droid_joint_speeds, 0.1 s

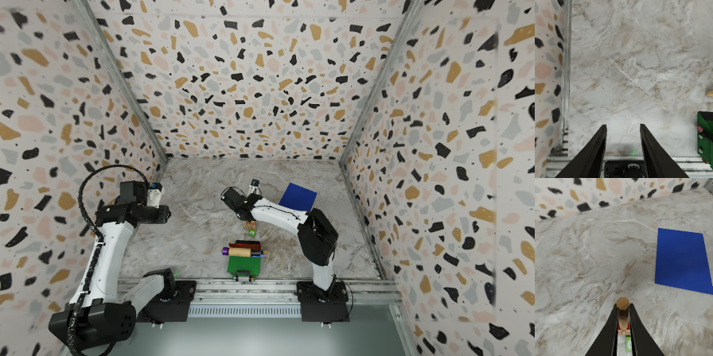R joints 55 108 85 -45 40 61, 334 -18 140, 69 -14 -71, -23 -97 -3, 14. L joints 11 58 60 -64 6 9, 233 334 198, 48 -1 -87, 1 -100 1, 43. Camera -133 -52 872, 64 -3 -76, 0 -100 4

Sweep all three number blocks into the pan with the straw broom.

[0.07, -0.14, -0.17, 0.19, -0.16, -0.31, 1.00, 0.00, 0.00, 0.00, 0.00, 0.00, 0.00, 0.53]
